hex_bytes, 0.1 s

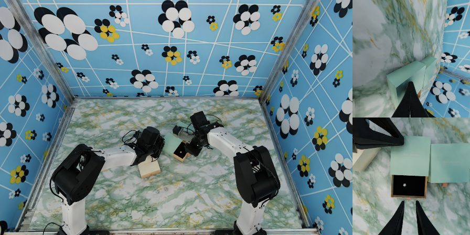R 65 836 453, -33 92 19, 52 1 85, 23. L -62 858 499, 38 68 63, 37 -73 57, 0. Camera 905, 1 80 61, 100 -1 0

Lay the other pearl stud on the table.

83F7C983F7FD7FF809BFE807804800800800800FFF
